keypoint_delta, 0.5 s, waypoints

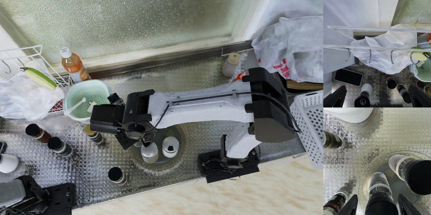R -87 631 222, -16 96 24, 81 -1 59, 61. L -488 443 291, -11 89 44, 98 1 21, 95. Camera 742, 0 90 44, 100 0 0

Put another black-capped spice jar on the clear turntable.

R493431470504502462474500508 L500500500504500501496500499
